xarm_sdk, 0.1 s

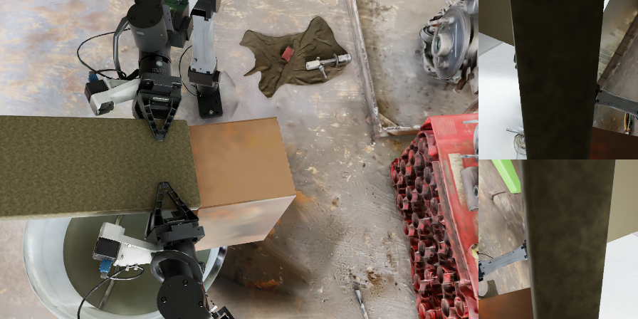R -97 -98 543, -11 99 4, 39 1 92, 19. L -97 -4 541, -4 -100 4, -39 -2 -92, 19. Camera -13 -329 1199, 6 38 -92, 99 -15 0
right.set_servo_cartesian([-96.5, -98.4, 543.1, 87.6, -22.8, -172.7])
right.set_gripper_position(174)
left.set_servo_cartesian([-97.0, -4.2, 541.0, -87.4, -22.5, 176.5])
left.set_gripper_position(173)

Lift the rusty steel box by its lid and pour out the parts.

right.set_servo_cartesian([-63.2, -92.8, 546.7, 88.4, -31.6, -171.9])
right.set_gripper_position(0)
left.set_servo_cartesian([-61.2, 1.0, 548.5, -87.9, -32.2, 174.8])
left.set_gripper_position(0)
